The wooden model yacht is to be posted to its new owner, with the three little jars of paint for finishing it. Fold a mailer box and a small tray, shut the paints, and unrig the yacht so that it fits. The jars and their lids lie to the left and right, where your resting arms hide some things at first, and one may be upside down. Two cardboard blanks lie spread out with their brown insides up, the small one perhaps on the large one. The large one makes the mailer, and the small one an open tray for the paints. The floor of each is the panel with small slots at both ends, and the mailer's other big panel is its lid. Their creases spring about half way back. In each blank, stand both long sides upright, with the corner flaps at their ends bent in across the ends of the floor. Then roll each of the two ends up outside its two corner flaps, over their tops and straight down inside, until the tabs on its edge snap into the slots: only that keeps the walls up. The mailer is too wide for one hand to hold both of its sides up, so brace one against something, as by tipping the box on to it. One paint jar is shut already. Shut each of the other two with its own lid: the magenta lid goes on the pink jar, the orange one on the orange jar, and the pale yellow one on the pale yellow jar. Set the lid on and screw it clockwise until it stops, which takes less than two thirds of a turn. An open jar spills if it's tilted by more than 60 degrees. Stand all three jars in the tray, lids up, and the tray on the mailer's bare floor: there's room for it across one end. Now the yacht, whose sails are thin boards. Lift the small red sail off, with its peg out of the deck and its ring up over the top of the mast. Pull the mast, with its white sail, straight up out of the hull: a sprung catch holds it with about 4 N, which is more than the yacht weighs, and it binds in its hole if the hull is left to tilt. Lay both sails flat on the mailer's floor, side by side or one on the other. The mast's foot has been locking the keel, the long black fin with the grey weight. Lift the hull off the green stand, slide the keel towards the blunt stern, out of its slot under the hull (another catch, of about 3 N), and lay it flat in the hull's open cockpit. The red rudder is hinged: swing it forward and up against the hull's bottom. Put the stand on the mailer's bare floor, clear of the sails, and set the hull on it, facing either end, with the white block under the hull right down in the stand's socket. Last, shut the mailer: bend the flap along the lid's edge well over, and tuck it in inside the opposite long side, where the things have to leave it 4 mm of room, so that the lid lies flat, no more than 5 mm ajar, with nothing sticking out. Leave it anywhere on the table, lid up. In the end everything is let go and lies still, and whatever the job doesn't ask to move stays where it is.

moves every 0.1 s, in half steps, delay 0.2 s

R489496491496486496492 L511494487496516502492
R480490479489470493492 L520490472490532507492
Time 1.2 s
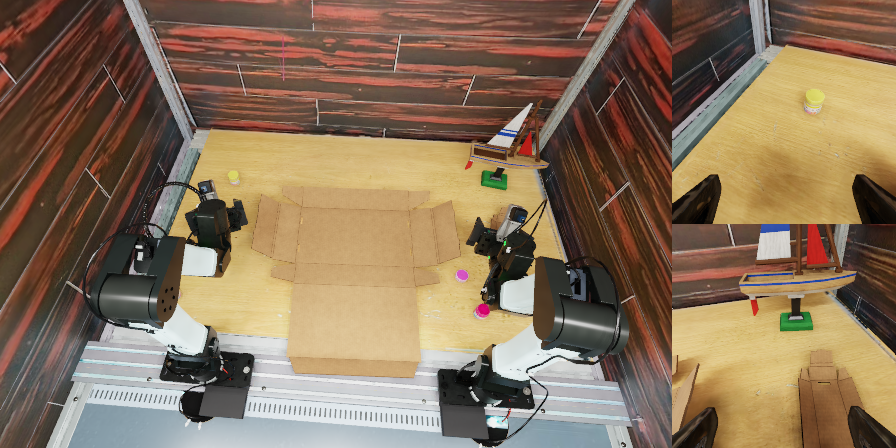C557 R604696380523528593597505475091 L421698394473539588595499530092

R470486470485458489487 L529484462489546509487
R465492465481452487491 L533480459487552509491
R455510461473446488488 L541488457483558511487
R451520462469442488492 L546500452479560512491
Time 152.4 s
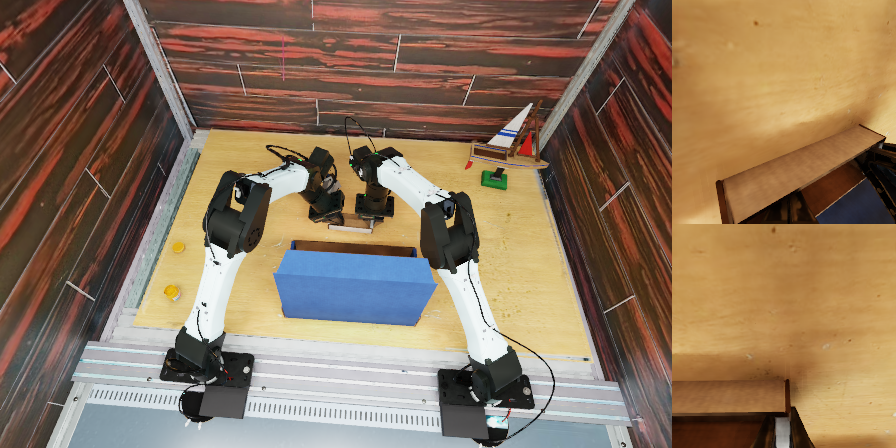C557 R527720392500600497599500489008 L506720396553584496584446496000

R496522502504498498493 L484554477489500515500
R496522502 L484554477489500515500
R496522502 L484554477491500517500
R496522502 L484554477491500517500
R496522502 L484554477491500515500
R496520502 L484554475489500517500
R496520502 L484554475489500515500
R496520502 L484554477491500515500
R496520502 L484554477491500517500
R496522502 L484524477491500517500
R496520502 L484494477491500515500
R496520502 L484492477491500515500
R496522502 L486462479491500515500
R502522504 L492434481493502511500
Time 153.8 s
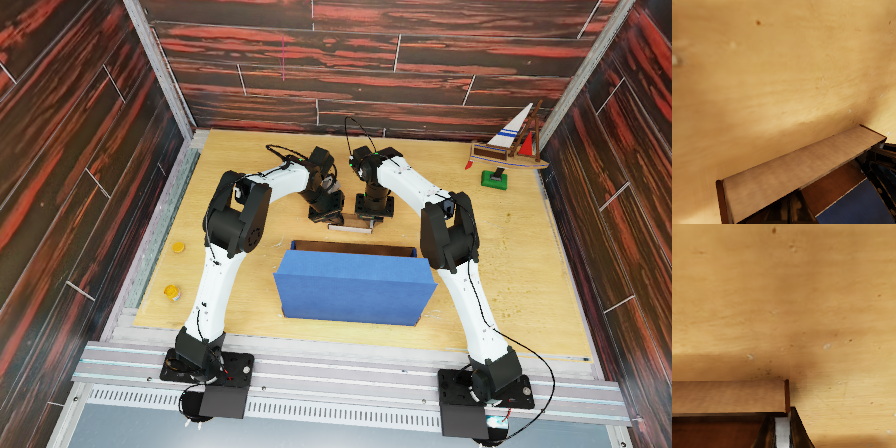C557 R526720392499600497599501489008 L505720395552585495585448496000

R506522504504500494493 L499432484494502506500
R518522503501502490493 L507440491
R524522502501502488493 L512450493
R527488506503504486493 L504428474512514501500
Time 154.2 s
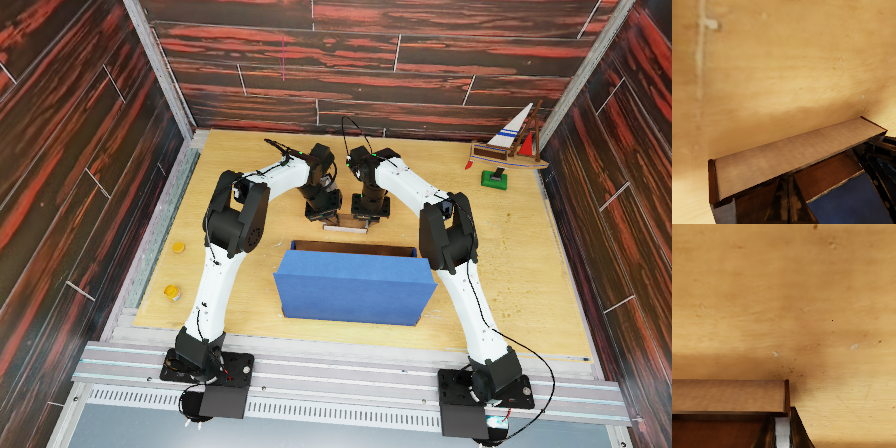C557 R523720392495600498599505491008 L502718393545589491589455500000

R529456508505504486493 L498398452522526504500
R531424512507504487493 L491372431529538508500
R534394519511506489493 L487358415531544510500
R539370517515504491493 L483364411531546512500
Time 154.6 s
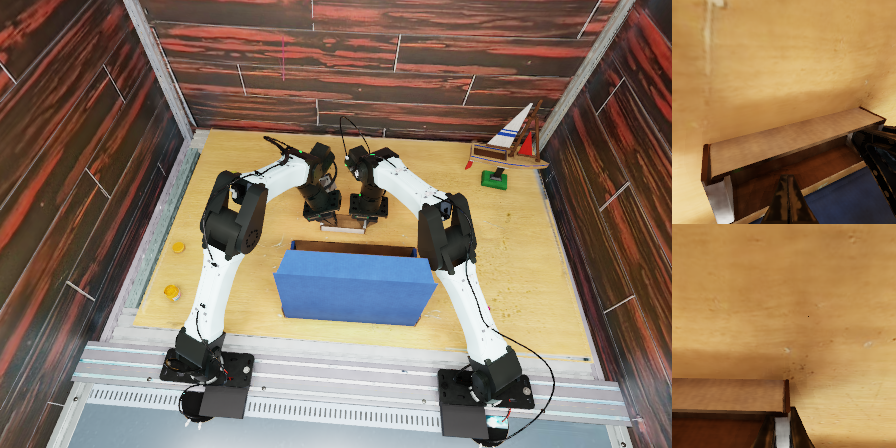C557 R521718391494600497600506493008 L501714390541591492591459494000

R550362500511502489493 L477378415531546514500
R562400477505490484493 L474392424529542514500
R568426467503478482493 L475398430527540514500
R569454463501474482493 L477412440523534510500
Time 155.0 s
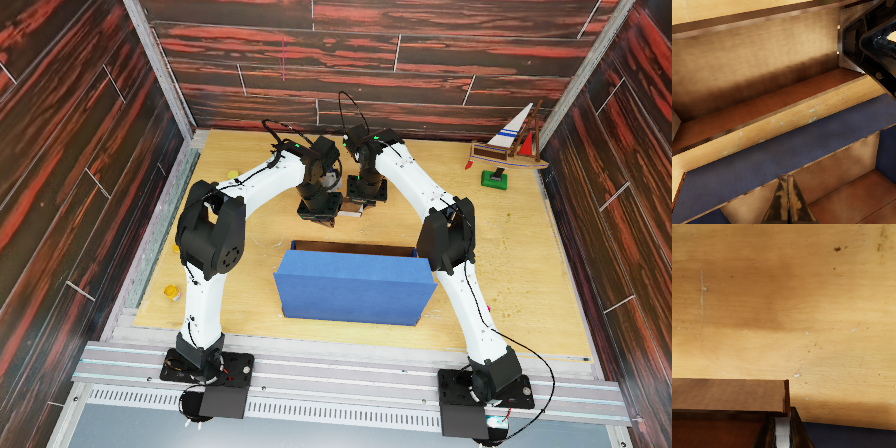C557 R518702395489599506599512495008 L498696377532594495590468471000

R564456471505470484493 L477414442523532510500
R559452481509466487493 L475414438523532510500
R553452490513470489493 L479416441521530508500
R553452490513468491493 L479410439523532508500
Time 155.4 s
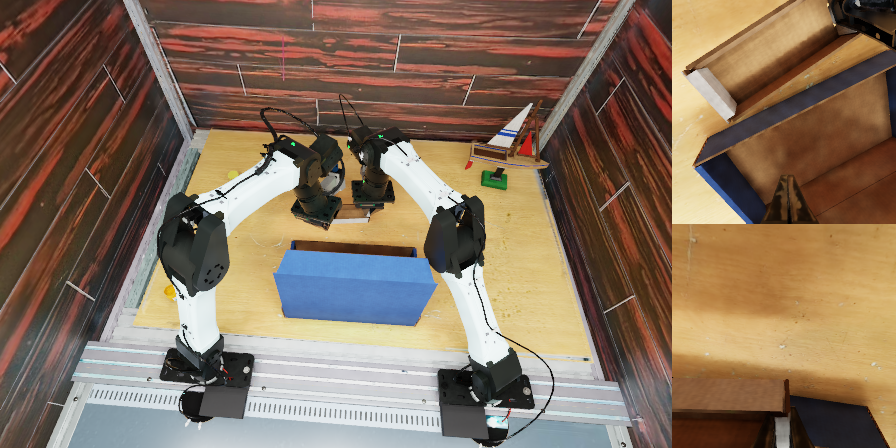C557 R522699388492600499599508510008 L495686369525597500586478454000

R555454490513466491493 L477410438523532508500
R554456492513468491493 L480412443523530506500
R553456490513468491493 L480406443525530506500
R553458488513466491493 L478400444525532506500
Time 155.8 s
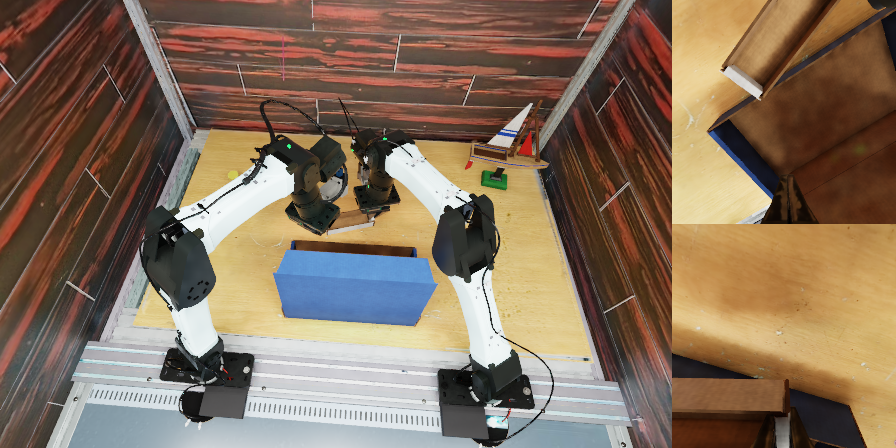C557 R524698384492600499596508528008 L492677360518598504579488440000

R551458486511468489493 L480404447524528504500
R553458484511464491493 L483424463518520501500
R555458480511458491493 L486446479514512497500
R558460471511452489493 L491462491510506495500
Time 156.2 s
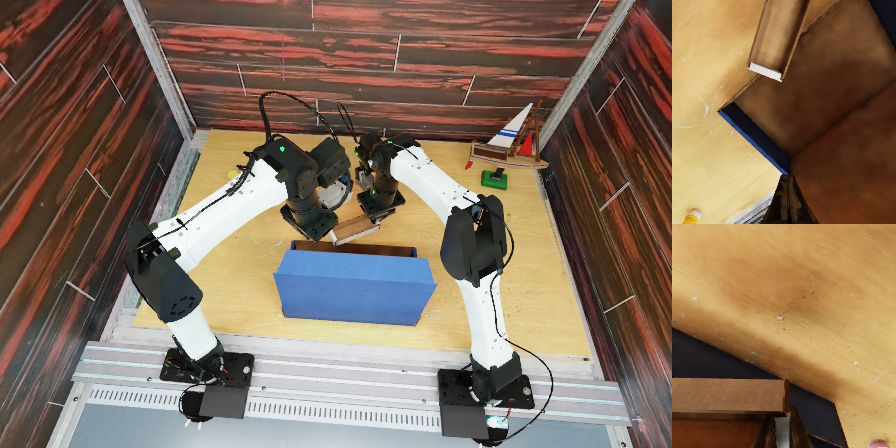C557 R526698381493600499589507544008 L490668352513599510571498429000

R558460471511450489493 L497466492508506493500
R558460473511448491493 L502466494507506491500
R556462474511448489493 L502464494507506491500
R556464472511448489493 L504466494507504489500
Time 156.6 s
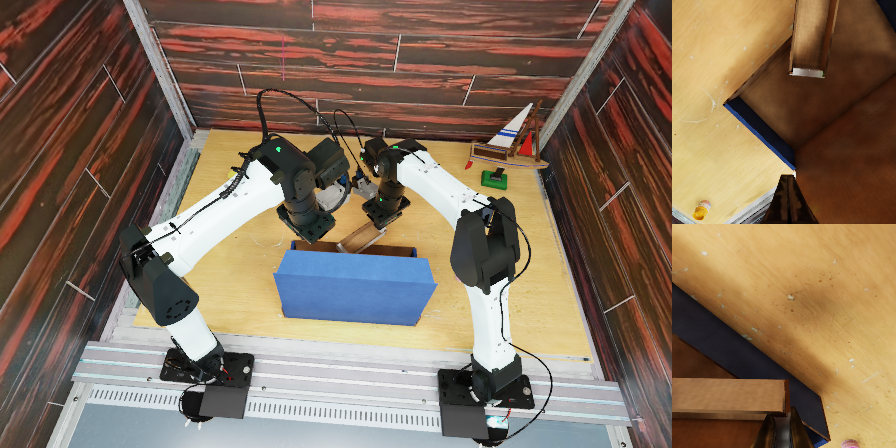C557 R530697375493600497576507565008 L488666351511599511569500428000

R558464471511448489493 L504474494507502491500
R558466469509448489493 L504486496504502496500
R558466469509446489493 L504498500
R558468467509446489493 L504506504
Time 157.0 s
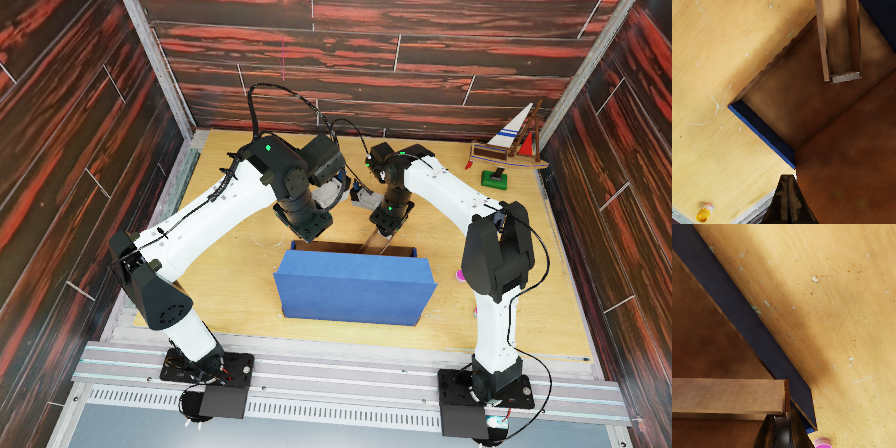C557 R533696370494600496556506583008 L488662350515598514568500427000

R558468467509446489493 L502508502
R558470467509448487493 L502508502
R558472467509448487493 L502508502
R554486474509458487493 L502508502
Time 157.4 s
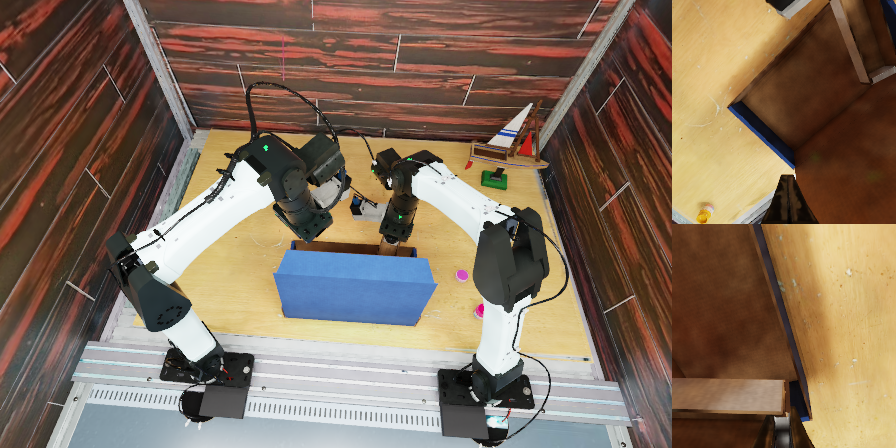C557 R536695364494600496531506595008 L488661350516598515567500426000

R549496482509470487493 L502506502
R544502493509482487493 L502506502
R540500497509488487493
R540496499509492487493
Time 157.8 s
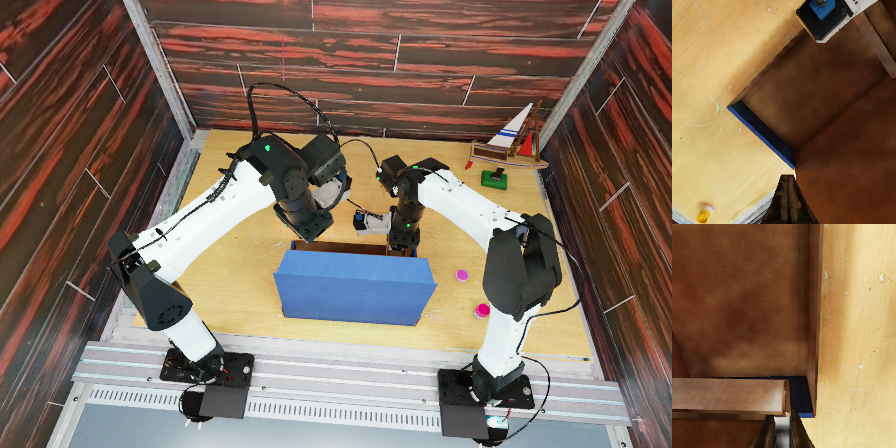C557 R538696360495600495511506599008 L488661350515598514567500426000

R540494499509494487493
R540494497509496487493
R540494497509496487493
R540488497509498489493
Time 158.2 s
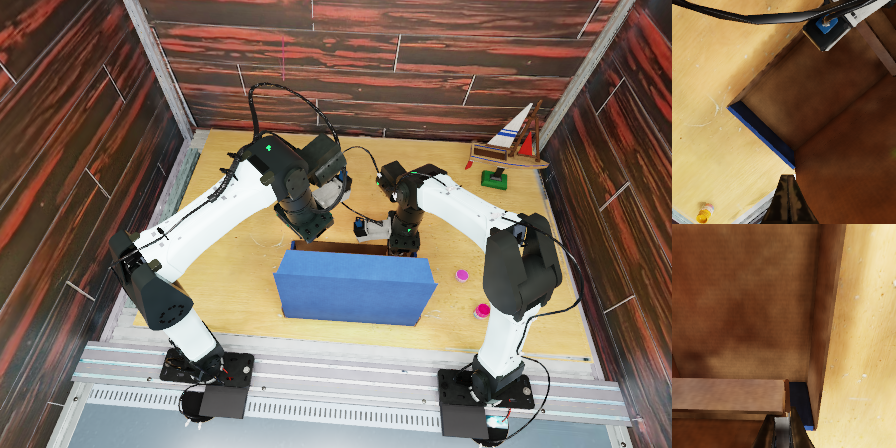C557 R539699360495600495505505600008 L489662350515598514567500426000

R540482501509500489493
R538476501509500489493
R538476501509502487493
R538476499507502487493
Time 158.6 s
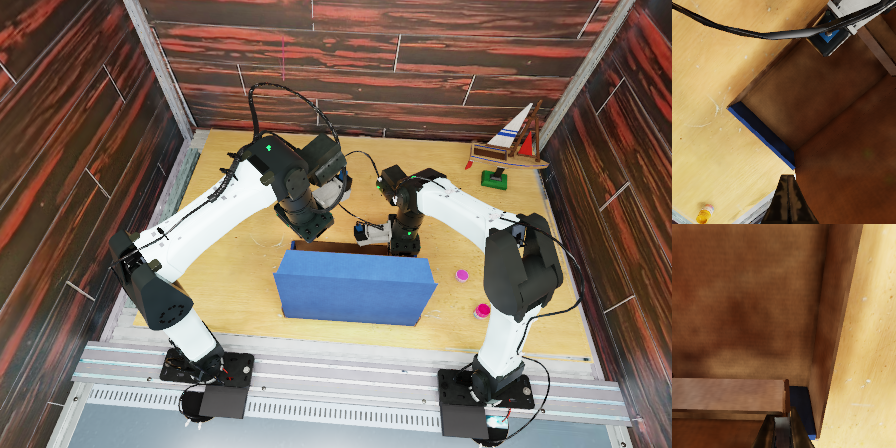C557 R539701359495600495502505600008 L489662350515598514567500426000

R538476497507504487493
R536480497505504490493
R530488496501504490493
R520498494499502492493
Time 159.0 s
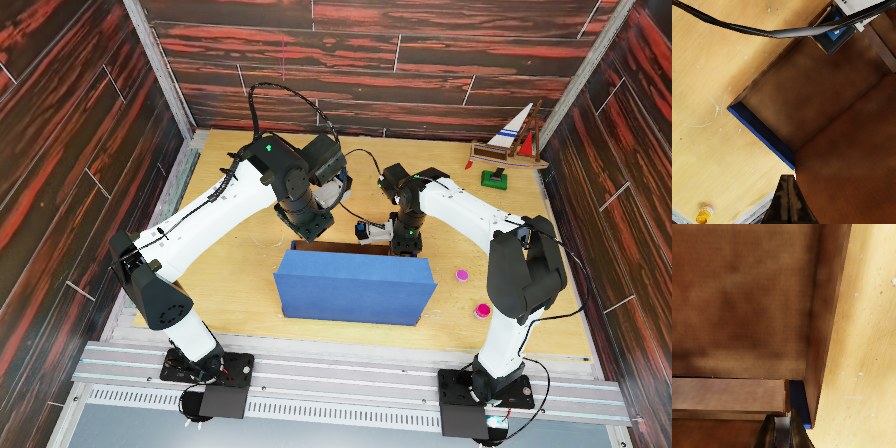C557 R541699360496600499502501600008 L489662350515598514567500426000

R510504495498500494493
R504504496
hold
hold
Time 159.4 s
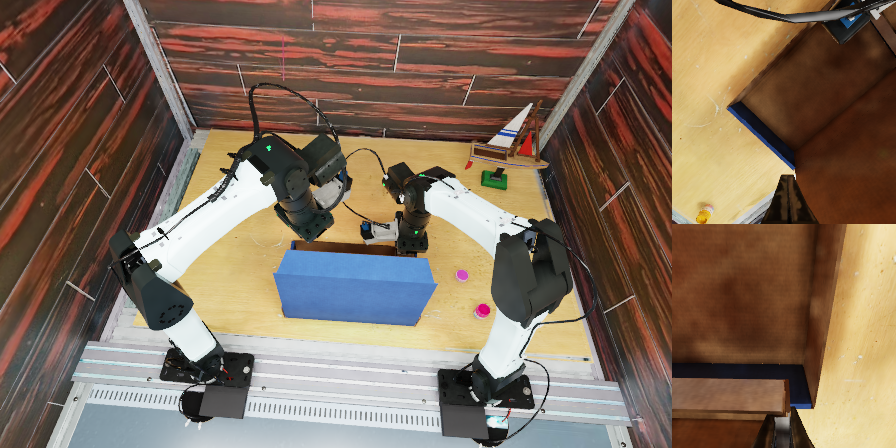C557 R544698359501600500503500600008 L489662350515598514567500426000

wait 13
R488520499500504502493
R482538495500508500493
R482562497498508500493
R484576503500506500493
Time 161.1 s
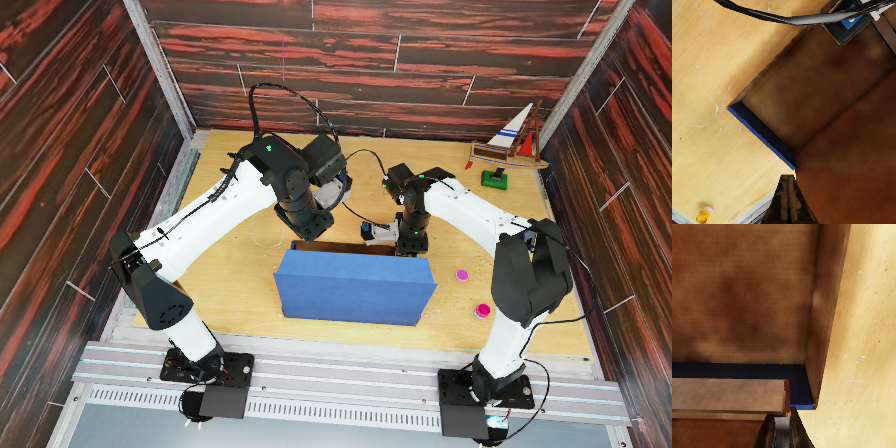C557 R544699359501600499504501600008 L489662350515598514567500426000

R489586509500506500493
R491586513502506502493
R489562515506506504493 L506488473502510496500
R489538515506504504493 L512476447504518494500
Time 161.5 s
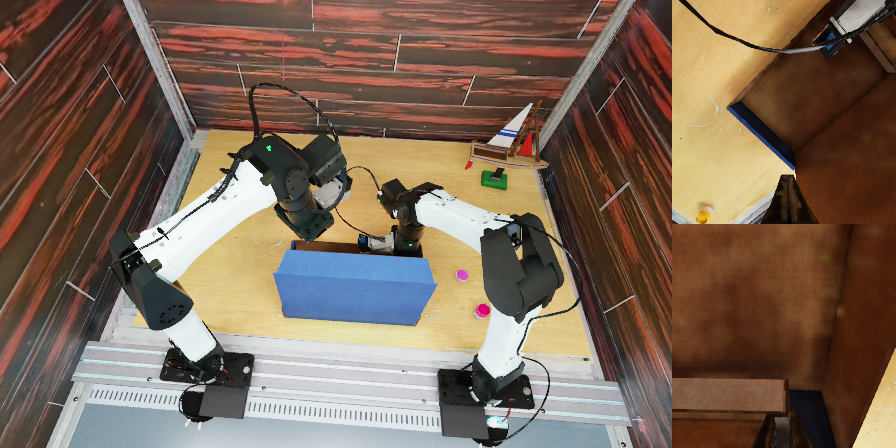C557 R543711357502600495505505600008 L489662350515598514567500426000

R489520515506504504493 L516462425505526490500
R491512513504504504493 L509460437507520489500
R494518506 L501466434505522490500
R498520500 L500480426502524494500
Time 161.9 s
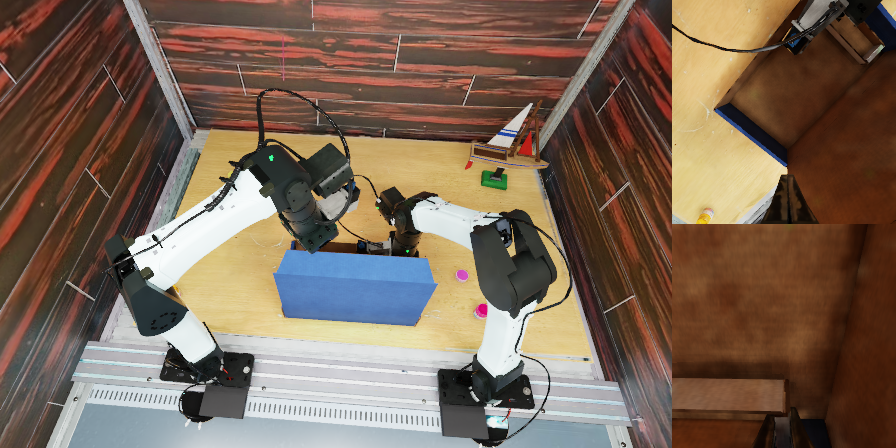C557 R543717358501600497505503600008 L492660343518597514560500420000

R498524500 L503484413502530496500
R498518500 L505486407502534496500
R498514502 L501490408500534498500
R498512502 L499494414500532498500
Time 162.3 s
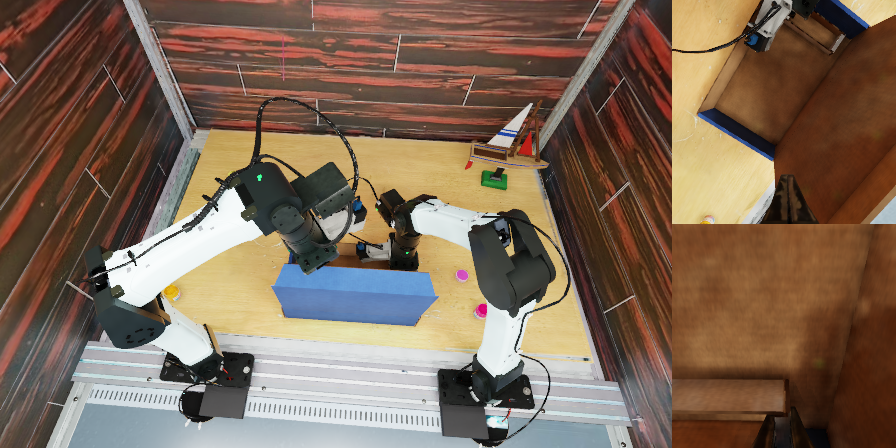C557 R543719357501600497505503600008 L494657331524596513548500412000

R498512502 L498504416498532502500
R498512502 L496514416498532506500
R498512502 L496516426499530508500
R498512502 L496520428499530510500
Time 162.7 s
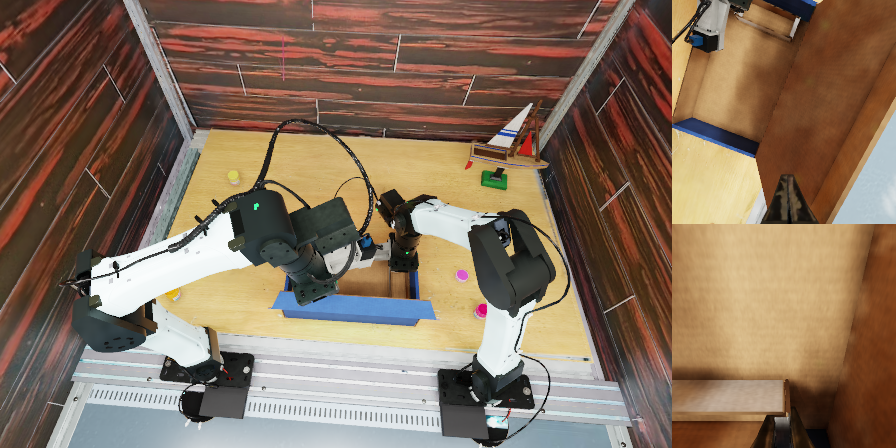C557 R543719357501600497505503600008 L496657316526596508529500404000

R498512500 L496524428497530512500
R498512500 L495524434497528512500
R500512500 L495518460499516510500
R498512500 L495510484498506506500
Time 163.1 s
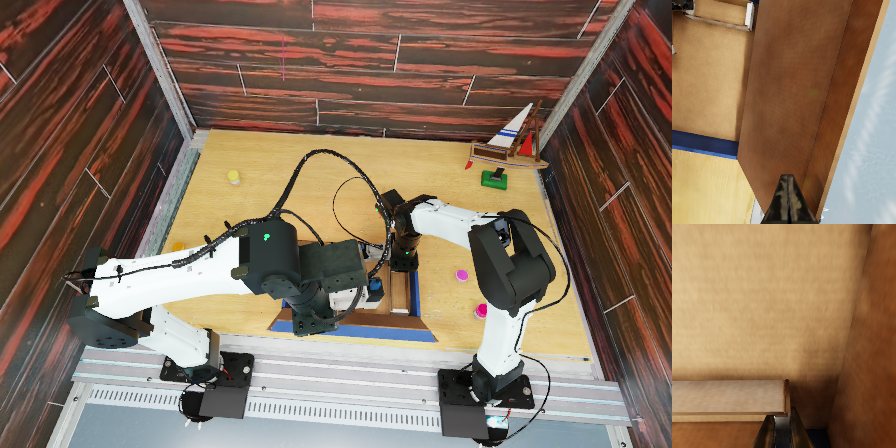C557 R543719357501600497506503600008 L496661304522597502511500401000

R498508502 L482496523500496502514
R496506504502502500493 L470486552500492500506
R496504506 L460480573500490498500
R496504506 L462480557500494498500
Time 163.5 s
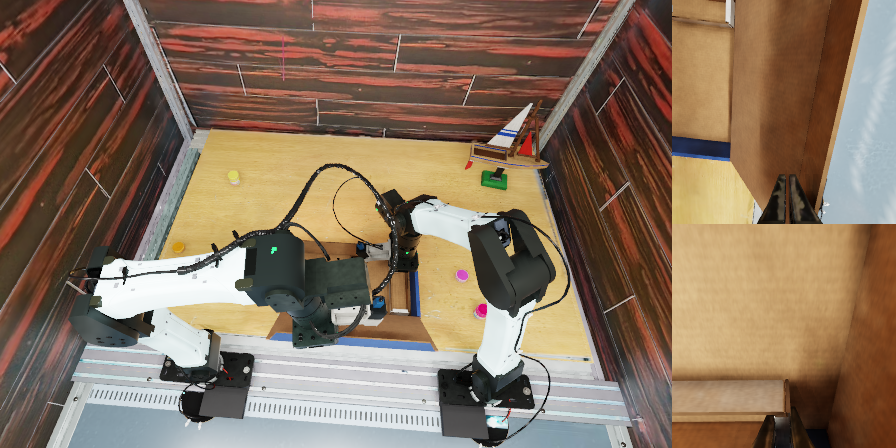C557 R543719357501600497506503600008 L496662302520598501507500400006

R496504506502502500514 L460488549500492498505
R496504506502502500513 L458498553500488498505
R496504504502502500510 L451506566498480498505
L460504555500484498500
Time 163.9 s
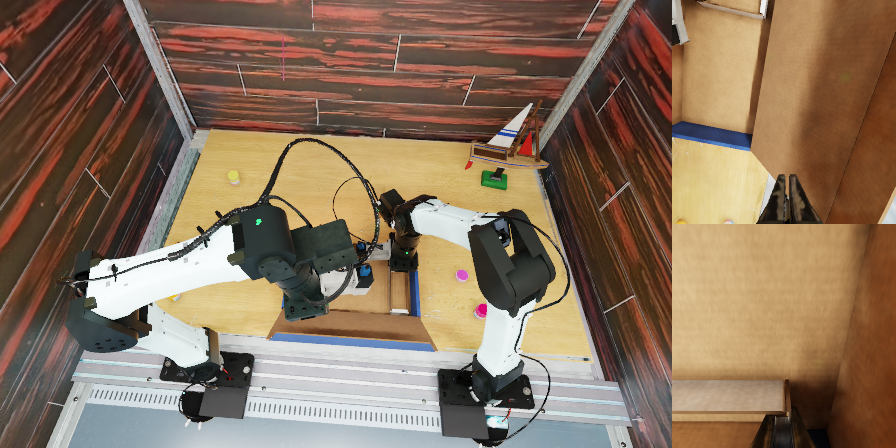C557 R542719358500600498507502600015 L491661313520598504515501401004

R500496500 L464502551500486496505
R500496498 L466502557500484494500
R502496500 L459506569500480494500
R502496500 L470502554502484494500
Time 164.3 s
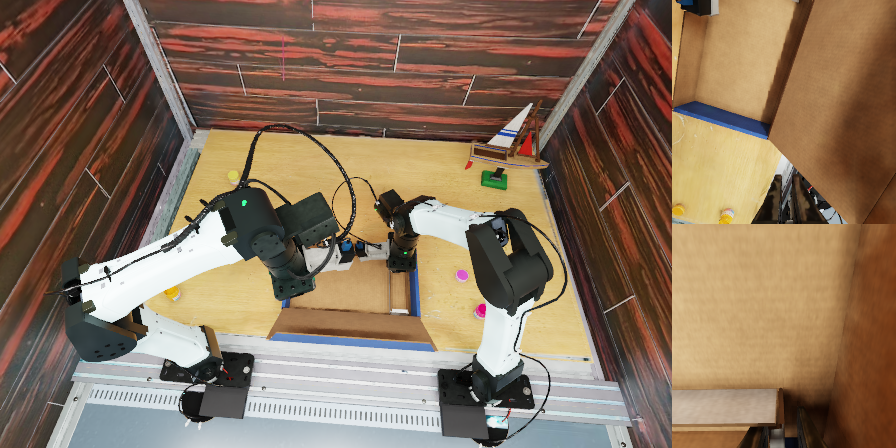C557 R542720359500600499507501600020 L484663323518598506527501404009

R502496500 L472502552502486494505
R502496500 L470502558502484494505
R502496500 L463506571502480494500
R502496500 L472506556502484494500
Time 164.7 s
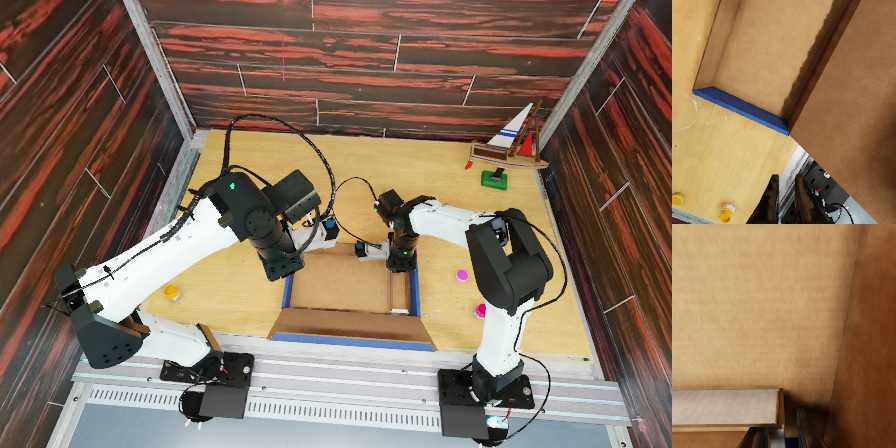C557 R542720359500600499507501600020 L478665333517598508539501408013

R502496500 L476508556502486496505
R500496500 L473510562500484496505
R500496502 L464512577502478496500
R500496502 L475508560502484496500
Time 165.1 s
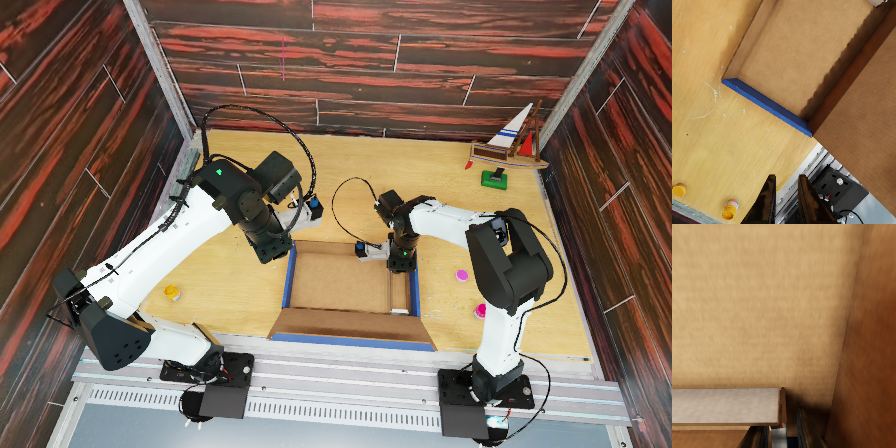C557 R542720358500600498507502600020 L472666343517598511550501413017

R498482502 L477506560504486494505
R498468502 L475508566504484494505
R498454504 L466510579504476494500
R496456506 L475506566504482494500
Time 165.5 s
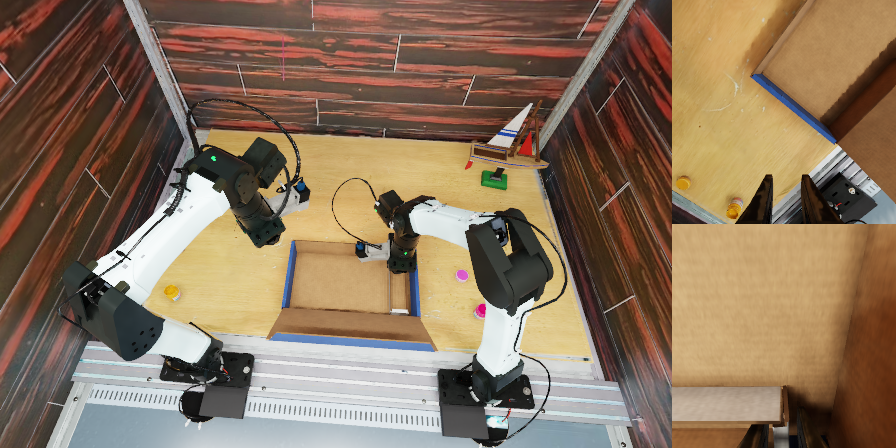C557 R542720358501600497507502600020 L466669353515598513559501420021

R496454504 L477504568506482494500
R500456500 L475502572508482493500
R500452500 L468506585508476493500
R500456500 L475504570508482493505
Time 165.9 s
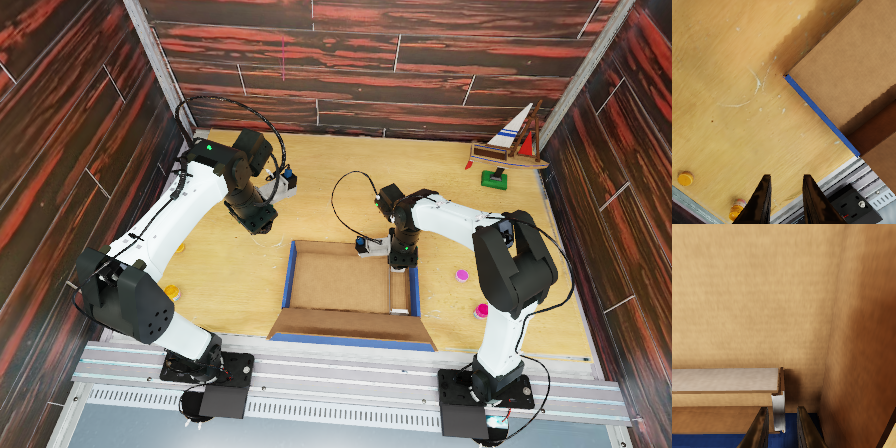C557 R542714358501600498507502600020 L460673362513598513569500427022

R504442500 L475506570508480493508
R512428497500504500500 L474506574508478493506
R516414499502506502500 L467512587508474493500
R516426499502506502500 L473508572508476493500
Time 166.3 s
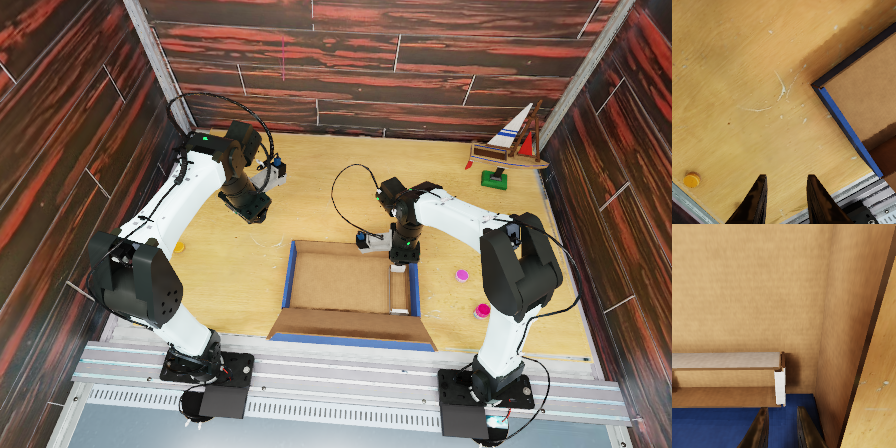C557 R542708358501600498507502600020 L455677372512598515576500435029

R538450493500516500508 L473510570508476493505
R559472489496524498508 L472510574510474493505
R575480490496532498505 L465516587510470495500
R561486489498526500500 L469514573508474495500
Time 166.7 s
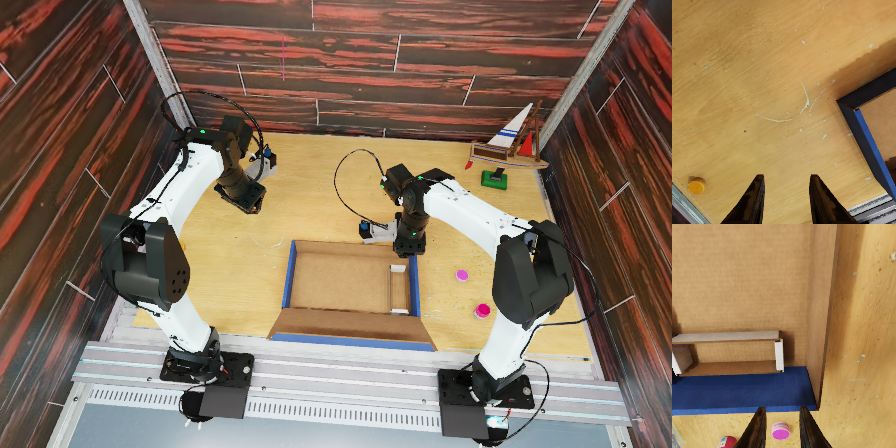C557 R544697359500600500511500599025 L450681381511598516583500444032

R557492488498526500506 L469514573508474495505
R557500488498526500506 L464512577508472497505
R567504489498532500500 L457516588510468497500
R556502492500526500500 L462514573508472497500
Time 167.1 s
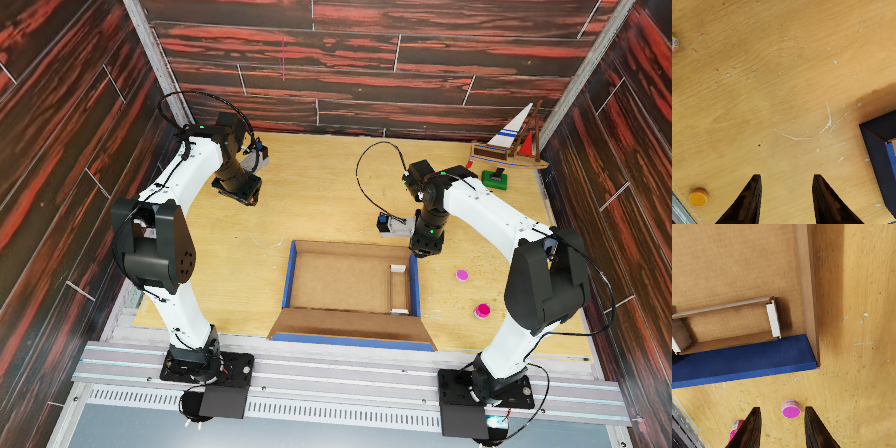C557 R554695358500600499524501597032 L445686391510598518589499454037

R550508494502526502506 L461516571506472500500
R550516494502526502506 L460516575508472499500
R558524496502532502500 L454520586508468499500
R546520502504526502500 L459518567506472500500
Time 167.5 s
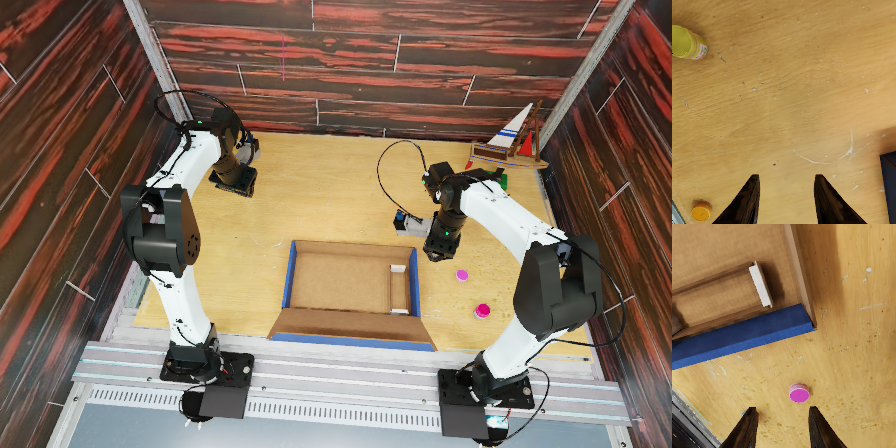C557 R563696356501600497537502593037 L440691401508598520594500466038

R542524505506526502506 L457518568506472500508
R545530507508526501506 L457518571506470500508
R550536504506530502500 L452518582506468500505
R543530509508526501500 L455520568506472500500
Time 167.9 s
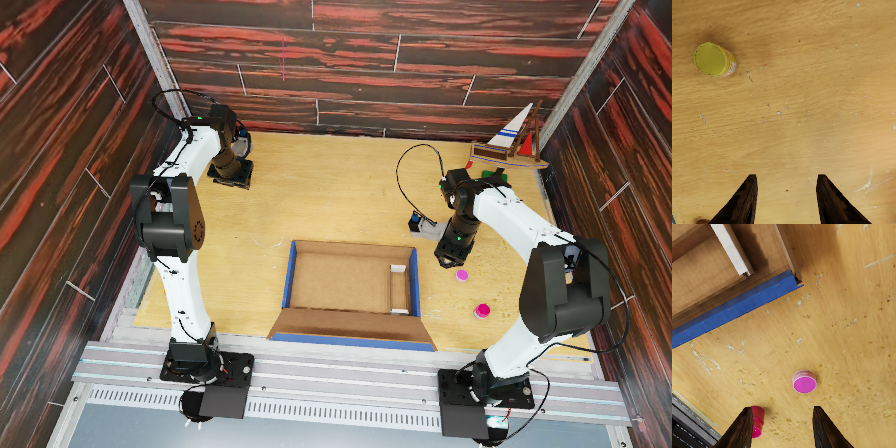C557 R571700354501600496550503587043 L435696410505597522597500477043

R535526511508522501506 L458518553504474500505
R531522512508520501506 L465514543502476500505
R531522510508518501500 L467508547504478500500
R529520508506516502500 L469510539502480500500
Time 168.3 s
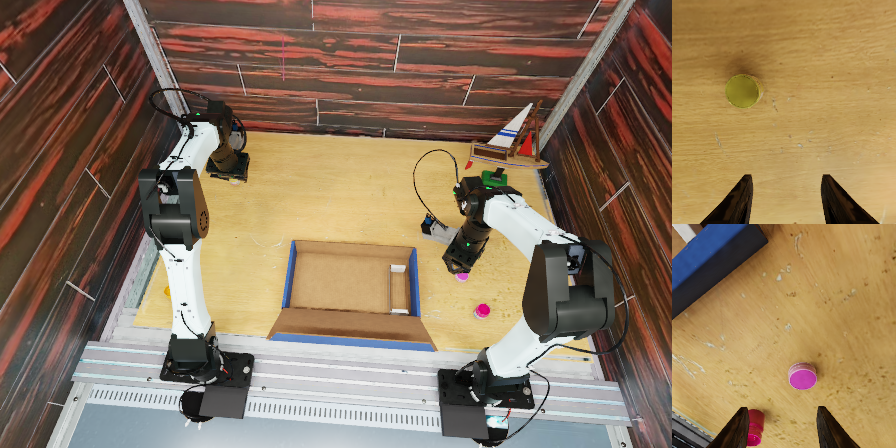C557 R577705353501600496560503580049 L430700420503597524599500489049

R523518506506514502500 L470512526498482500500
R519514509506512502500 L471510520498484500500
R517514507504510502500 L475508516498486500500
R515514507504510502500 L475506514498488500500
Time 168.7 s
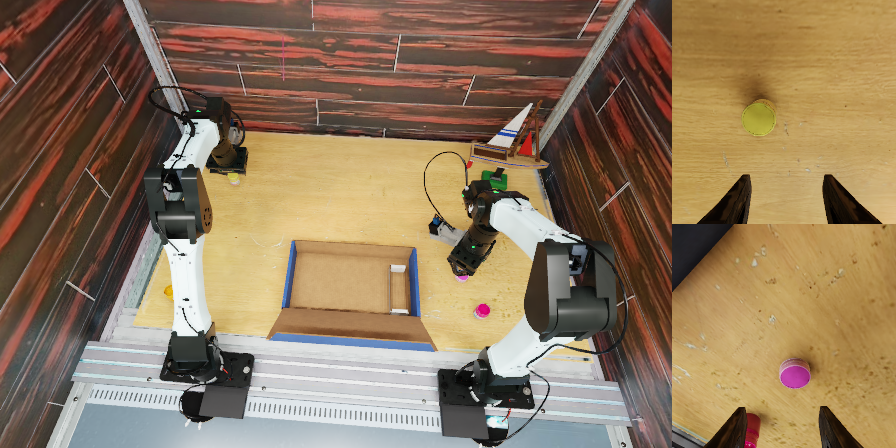C557 R581708353501600497566502575050 L428702426501597526600500496050

R514514505504510502500 L475506514500488500500
R514516503502510502500 L475508516500488500500
R512514501502508502500 L477506512498490500500
R508512503502552502500 L479504510500492500500
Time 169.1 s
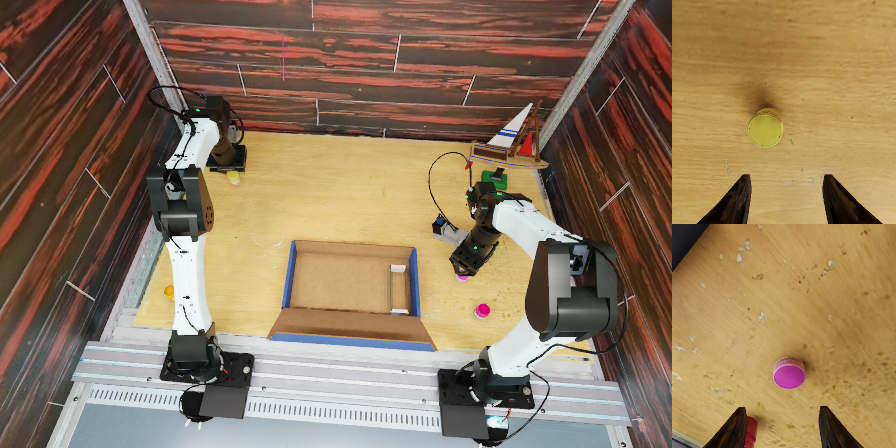C557 R583709353500600498569501573050 L427703428501597526600499499050

R506510502502596502500 L482502503498492500500
R506508504502634502500 L484500499498492500500
R504508504502652502500 L484500499498494500500
R504508504502616502500 L484500501500494500500
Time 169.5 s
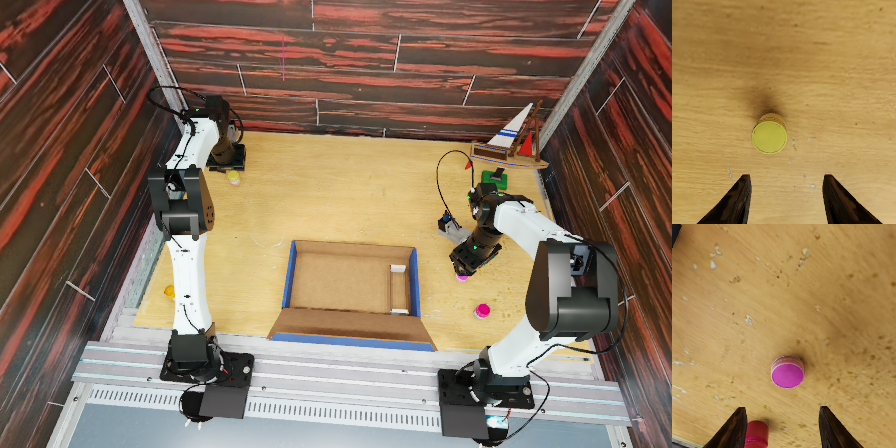C557 R583709353500600498584501554050 L426704430501597526600499501050

R504508504502574502500 L486500503
R504508504502540502500 L490502503
R504508504502522502500 L496502502
R504508504502512502500
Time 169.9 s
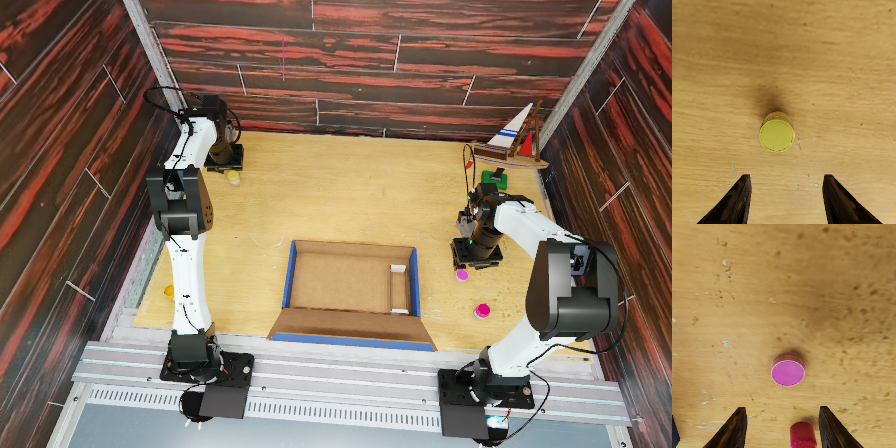C557 R583709353500600498600500506050 L424704429500597525600499503050

R504508504502508502500
R502508504
R500504504
hold
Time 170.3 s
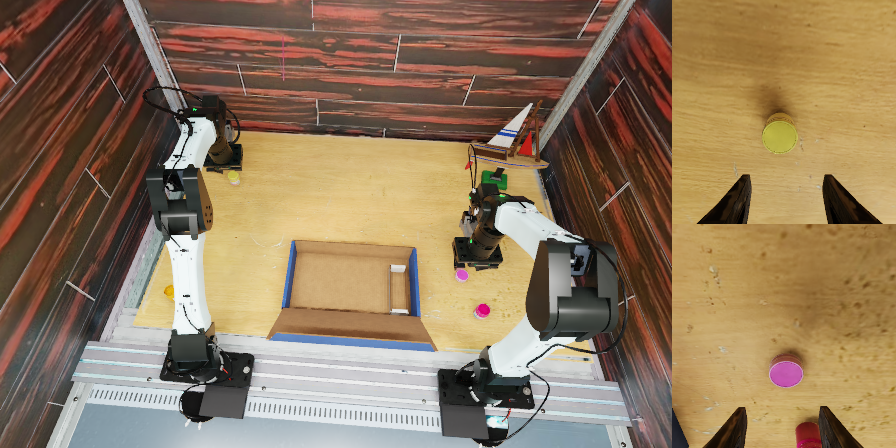C557 R584710353500600499600500498050 L424704430500597525600499504050

hold
hold
hold
hold
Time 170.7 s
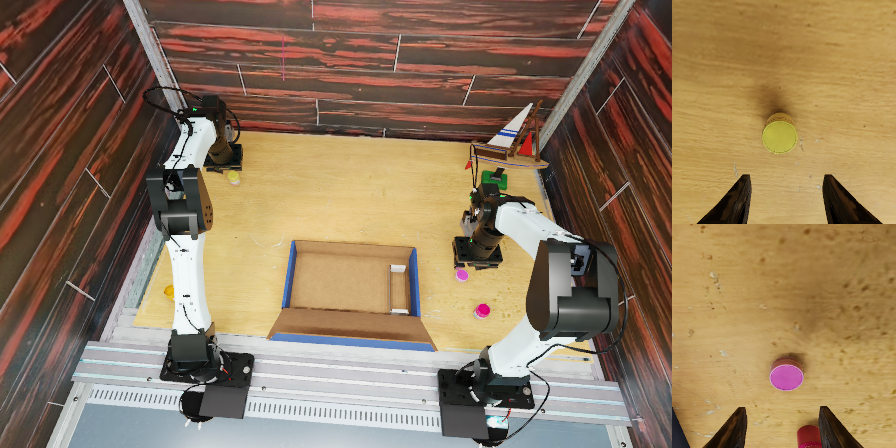C557 R583710354499600500600501497050 L424704430500597525600499504050

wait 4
R502524496 L495520512
R504548496 L490542523
R504556496 L490552529
R504550504 L488552527
R501534514506498498500 L490536523
R501528516508498497500 L492520523
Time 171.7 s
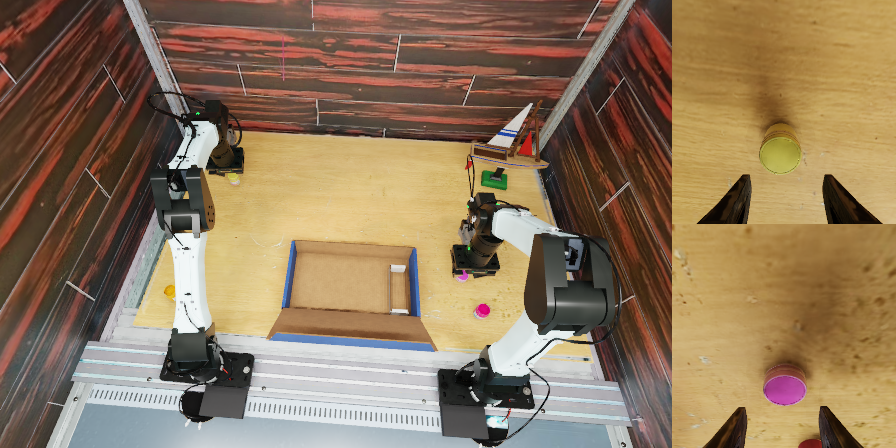C557 R584717351499600496600501497050 L423711431500597523600499504050

R501518514506498498500 L494506521506502502500
R501508510 L495500516
R501502510 L495498512
R501500508 L495498508
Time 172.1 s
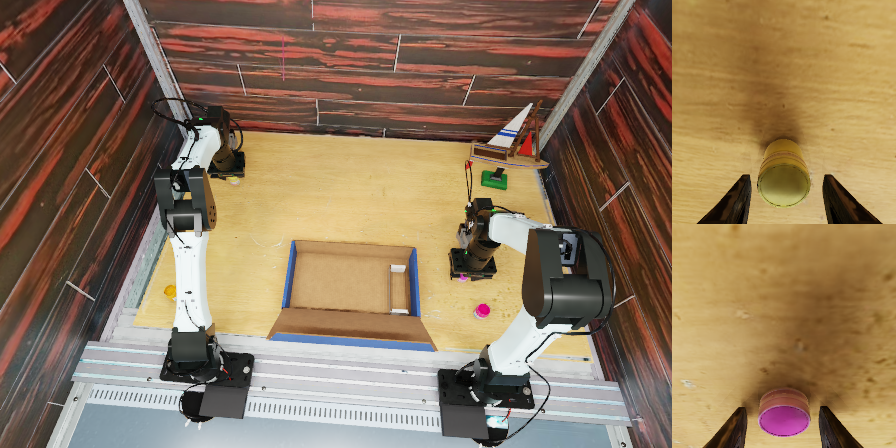C557 R584721352499600497600501497050 L423715433500597523600499504050

R501500508504498498469 L495498508502502502469
R501500508504498498469 L496500506502502502469
R500500506502498498483 L496500504502500502483
R500500502500498500489 L496500500500500500489
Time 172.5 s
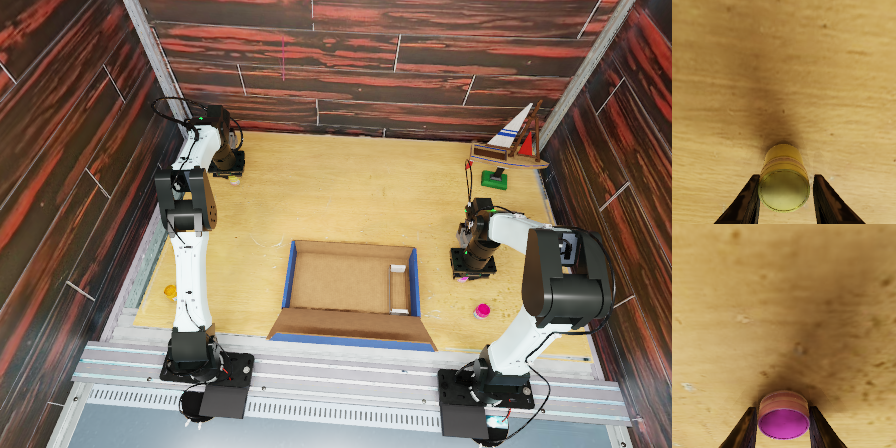C557 R584722352499600498600501497034 L423715434500597525600499504034

R498500500500498500489 L498500500500500500489
R498500500500498500489 L498500498500500500489
hold
hold
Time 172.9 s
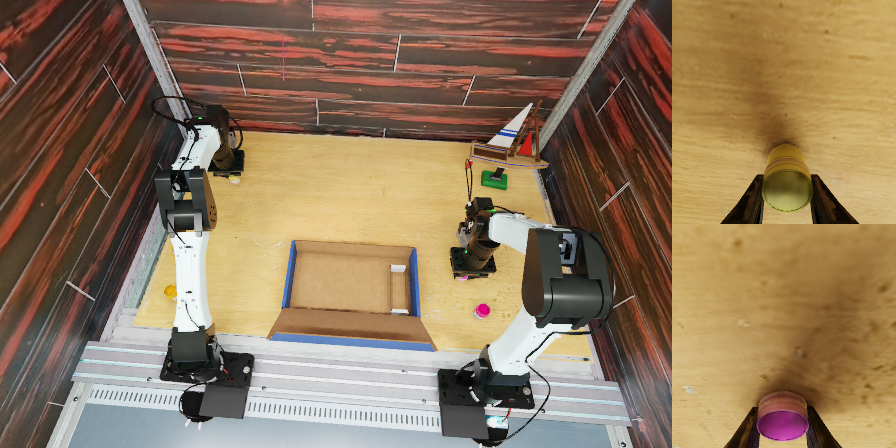C557 R584722353499600499600501497031 L422715435499597525600500503031

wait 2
R504468478500508500490 L502456498502500500490
R510438453500518500490 L502410498506500500490
R514428427500526500490 L511386491508500499490
R521434412500536500490 L523380482512500501490
R522454400496540500490 L531390465508500499490
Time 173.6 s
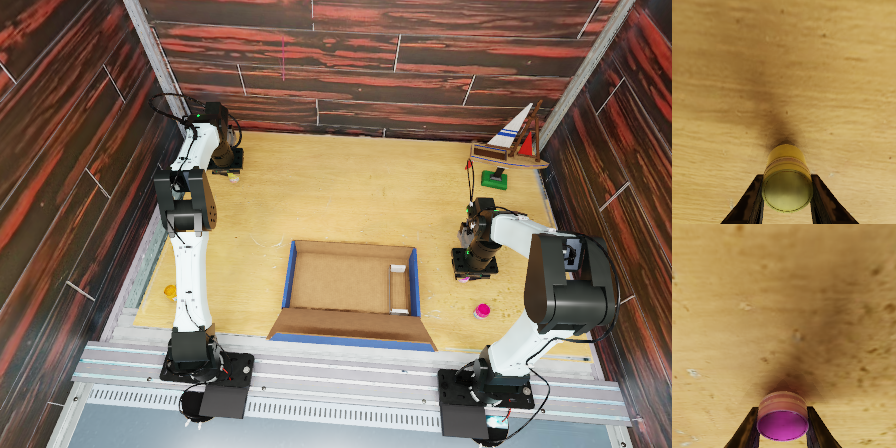C557 R584718350499600500600501496031 L422710435499596526600500503031

R514476425492530501490 L526410470508500499490
R512474427492530501490 L545428464508500499490
R512470427496532500490 L562454451
R517464410496538500490 L578464440502500500490
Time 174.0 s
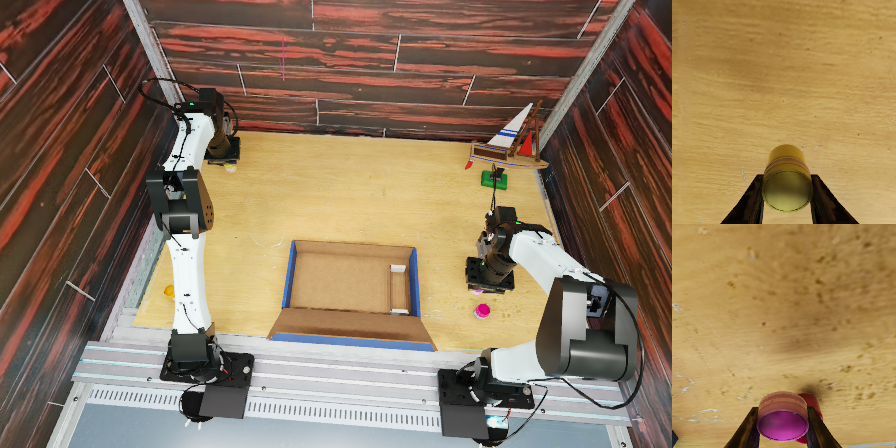C557 R587710339500600501598501481031 L423698432499595530600500503031

R513472429496530500490 L562458467508500499490
R507484455494520500490 L560448475512498499490
R500496474494512502490 L558450469514496499490
R501500482496510502490 L564456451510496499490
